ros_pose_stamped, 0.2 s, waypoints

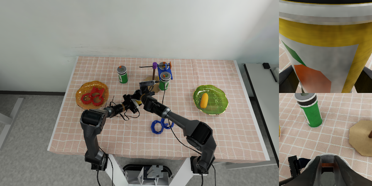R 388 68 199, 70 27 -66, 27 -96 -11, 16. L 387 85 67, 58 -68 -45, -80 -57 -17, 67. Camera -91 41 1034, 49 3 -87, 3 -100 -1
right_pose: {position: {x: 0.3877, y: 0.0683, z: 0.1987}, orientation: {x: -0.906, y: -0.100, z: -0.396, w: 0.106}}
right_gripper: {position: 0.0159}
left_pose: {position: {x: 0.3867, y: 0.0846, z: 0.0672}, orientation: {x: 0.736, y: -0.429, z: 0.494, w: 0.175}}
left_gripper: {position: 0.0668}

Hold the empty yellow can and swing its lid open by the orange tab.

right_pose: {position: {x: 0.3680, y: 0.0576, z: 0.2187}, orientation: {x: -0.907, y: -0.103, z: -0.393, w: 0.108}}
right_gripper: {position: 0.0143}
left_pose: {position: {x: 0.3867, y: 0.0849, z: 0.0656}, orientation: {x: 0.738, y: -0.425, z: 0.493, w: 0.178}}
left_gripper: {position: 0.0260}
